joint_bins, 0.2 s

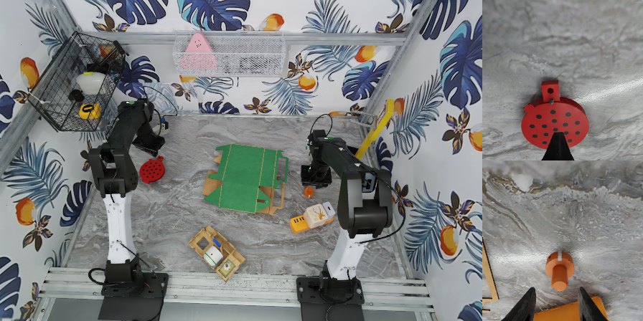R joints 4 108 77 -58 0 8, 347 -281 60, 1 -1 -100, -7 -100 1, 41. L joints 3 140 131 -81 0 23, 470 331 71, -2 0 -100, -34 -94 0, 0. Camera -116 -43 903, 56 3 -83, 3 -100 -1

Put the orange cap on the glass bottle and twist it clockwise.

128 129 125 133 127 128 115 128 128 128 128 128 128 0
